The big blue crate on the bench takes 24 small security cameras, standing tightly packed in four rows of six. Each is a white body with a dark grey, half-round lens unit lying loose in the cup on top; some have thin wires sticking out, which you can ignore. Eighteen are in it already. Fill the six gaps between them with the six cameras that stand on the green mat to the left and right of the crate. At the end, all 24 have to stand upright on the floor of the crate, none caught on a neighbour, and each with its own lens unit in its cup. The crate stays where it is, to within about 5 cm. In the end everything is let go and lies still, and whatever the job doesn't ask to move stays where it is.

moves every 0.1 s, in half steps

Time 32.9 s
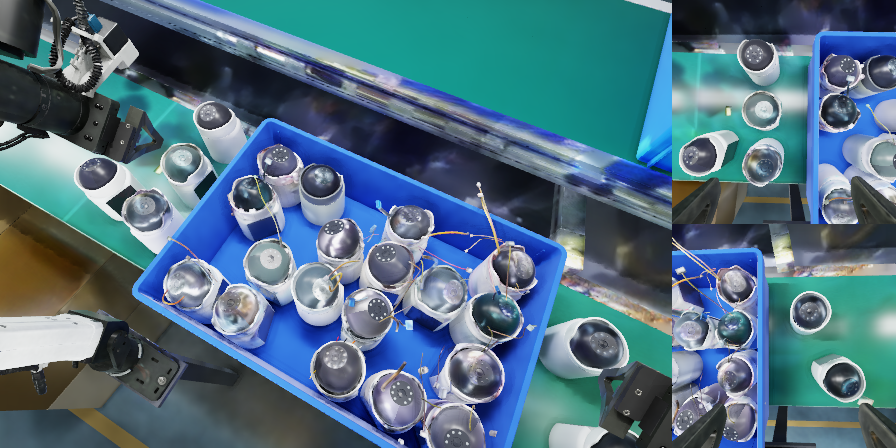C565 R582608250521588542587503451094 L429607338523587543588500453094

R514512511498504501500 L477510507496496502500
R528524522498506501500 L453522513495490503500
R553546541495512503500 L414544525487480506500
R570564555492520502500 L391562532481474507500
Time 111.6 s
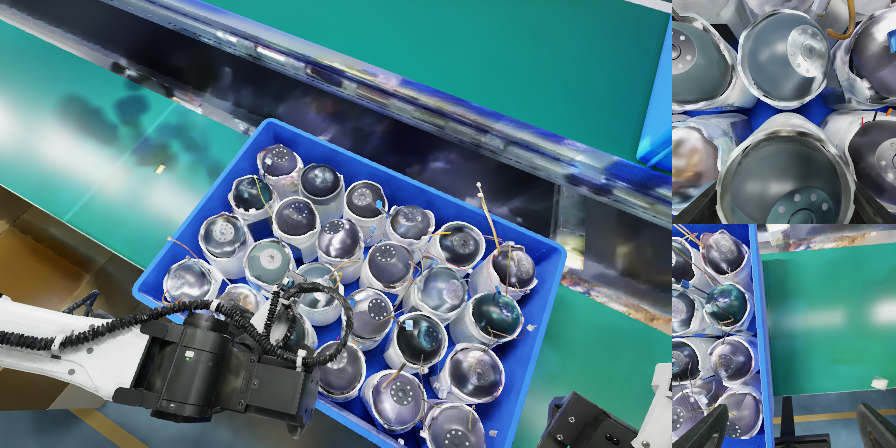C565 R572620243526589538583500444091 L480648273522590537586500449082

L497520499
L496520500495500504490
L497520499495500503490
L497522499495500504490
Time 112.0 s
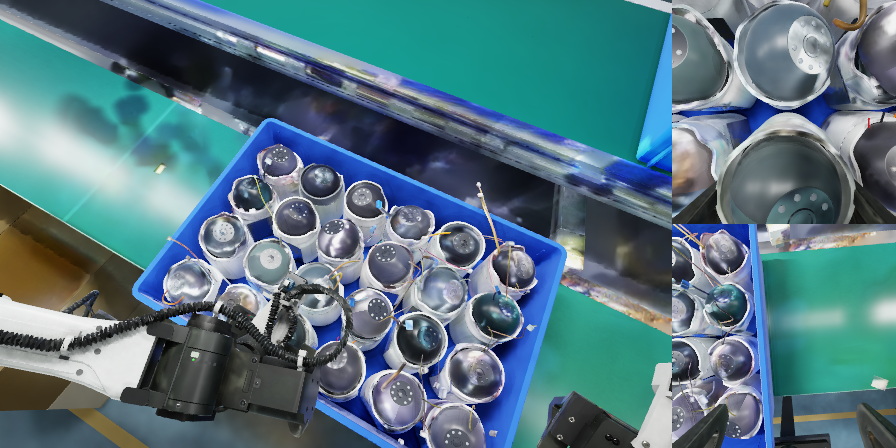C565 R572620243526589538583500444091 L480650273521590537586500450082

L497524499495500504490
L497524499495502504490
L497524499
L497522499
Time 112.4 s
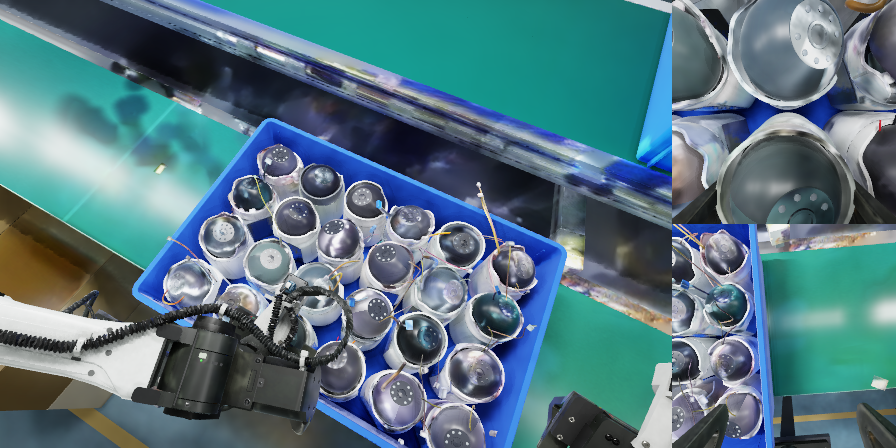C565 R572620243526589538583500444091 L480653273521591537587500450082

L497522499
L499522498
L497524499
L497524499495502504490
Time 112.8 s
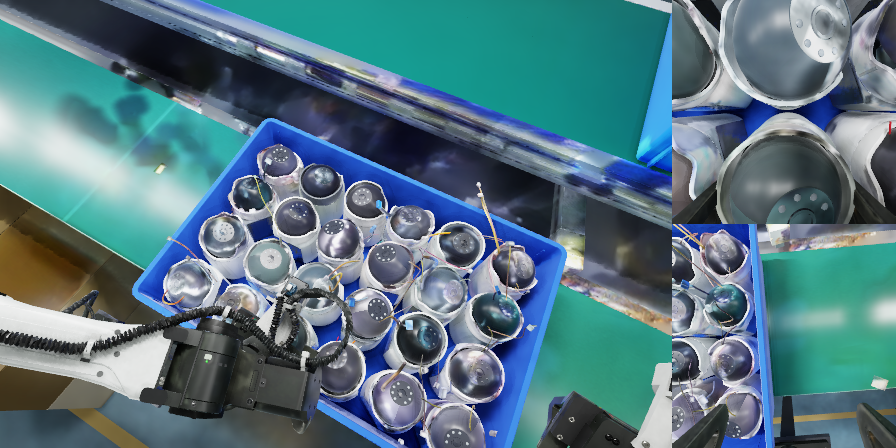C565 R572620243526589538583500444091 L480656273521591537587500450082

L496520497495502504490
L496520497495502504490
L500500500500500500490
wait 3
L500500500500500500514
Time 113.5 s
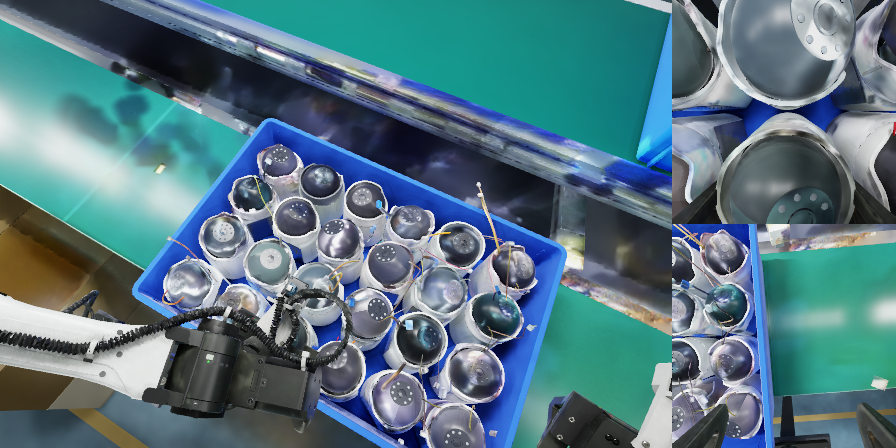C565 R572620243526589538583500444091 L480657273521591537587500450083

L500500500500500500508
L500500500500500500506
L496502500
L491502500
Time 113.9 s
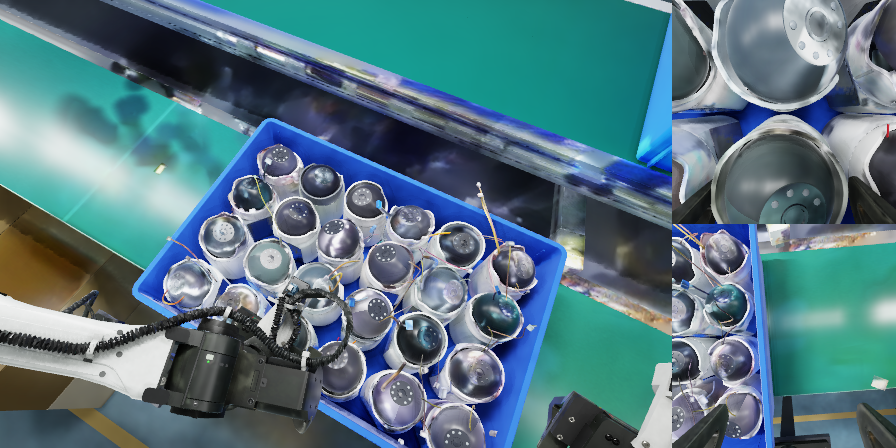C565 R572620243526589538583500444091 L481656273523590537587499450090

L491502500
L494502501
L496466500
L496430500
L482380518501498502504
L464346537
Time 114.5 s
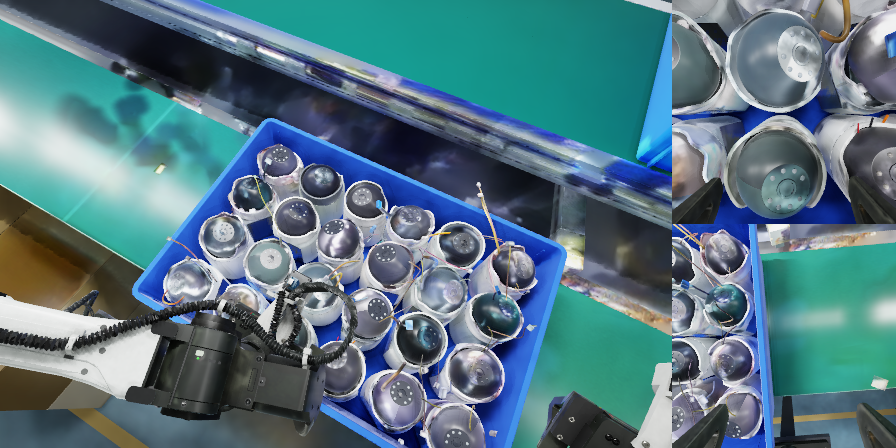C565 R572620243526589538583500444091 L482646273523590537587497451092

L421364580502494504500
L380392612503494507500
L355430628503496512500
L356454626502500513500
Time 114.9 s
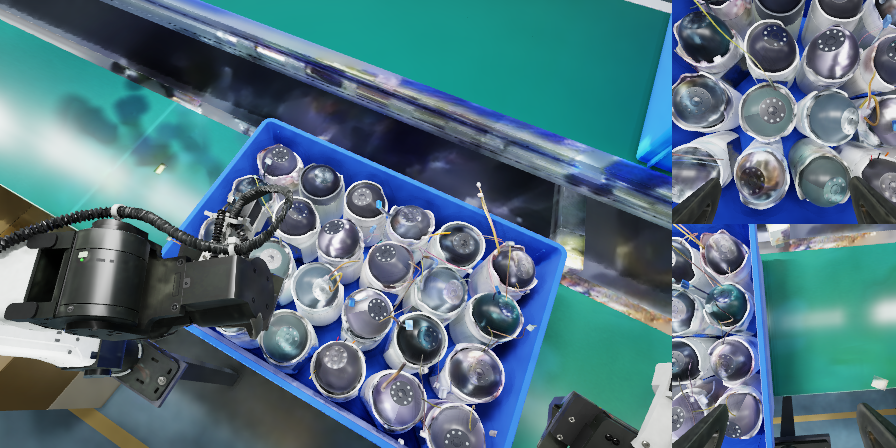C565 R572620243526589538583500444091 L470629290524588541591494460093

L362474616500506513500
L373482611498510514500
L387480602498516510500
L399478599496520506500
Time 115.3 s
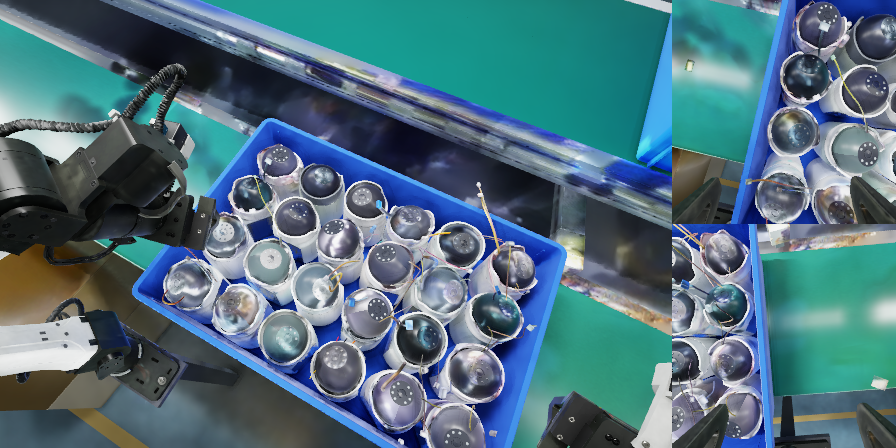C565 R572620243526589538583500444091 L443624316511589545596502473093

L423476585498524501500
L446470579502528495500
L476464567506530490500
L492466562507530488500
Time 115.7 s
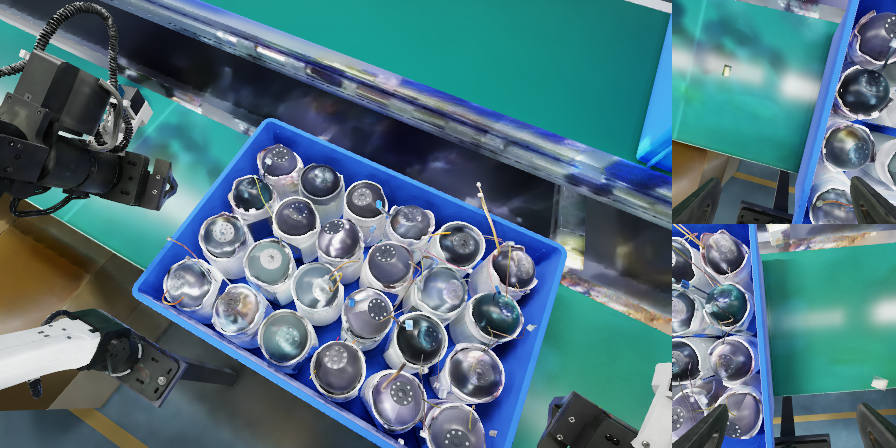C565 R572620243526589538583500444091 L428623328507591541596504473093

L511472541507526488500
L524474526507522488500
L529474515509520487500
L528474513509514487500
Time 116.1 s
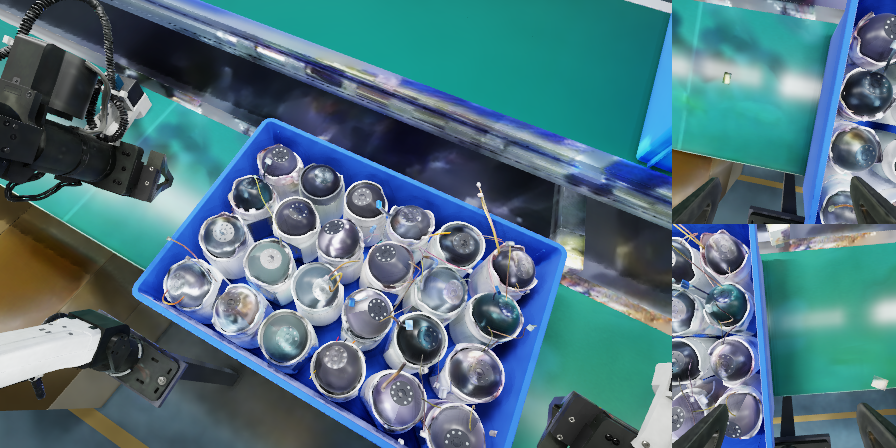C565 R572620243526589538583500444091 L427623330510591540595504468093

L524474513510512489500
L522474514510510489500
L519478513508508489500
L513486509506504493500
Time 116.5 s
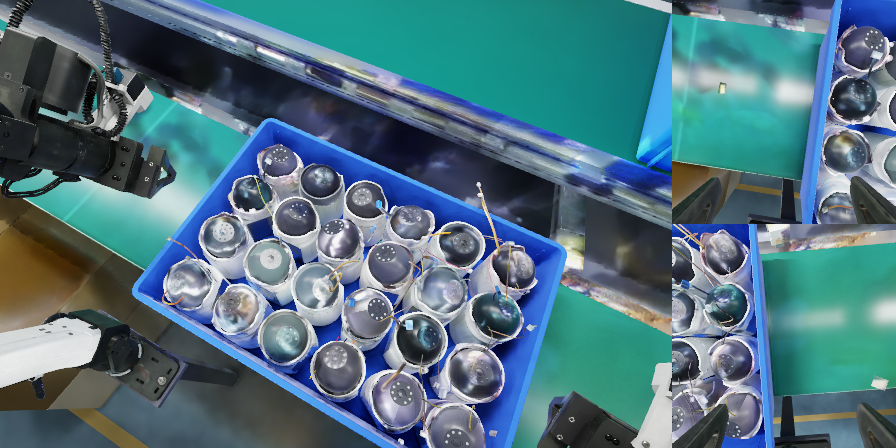C565 R572620243526589538583500444091 L429620332515589542593501464093

L507494506
hold
hold
hold
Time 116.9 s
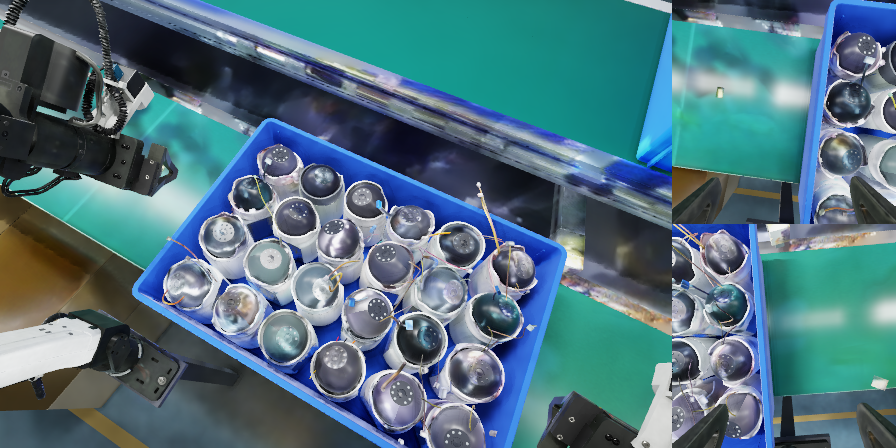C565 R572620243526589538583500444091 L430619332517589543593500463093

hold
hold
hold
hold
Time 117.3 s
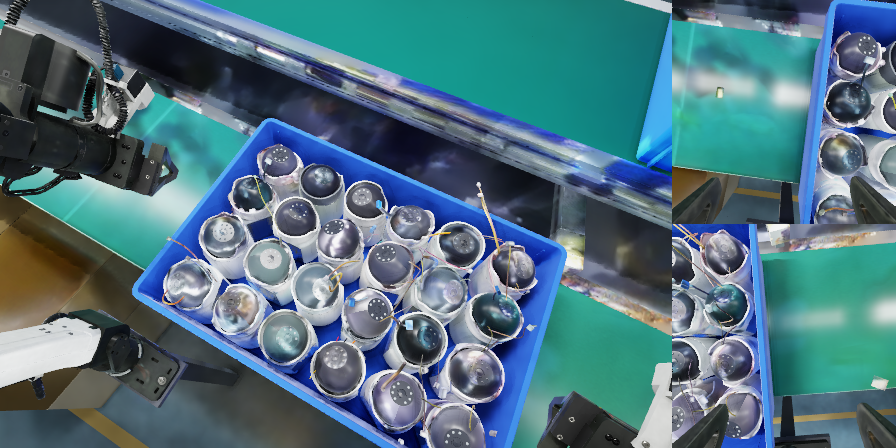C565 R572620243526589538583500444091 L430619332517589543593500463093

hold
hold
hold
hold
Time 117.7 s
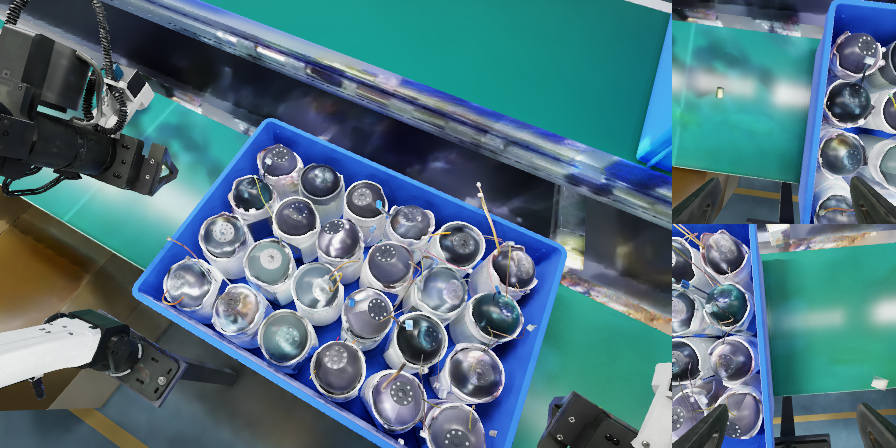C565 R572620243526589538583500444091 L430619332517589543593500463093

hold
hold
hold
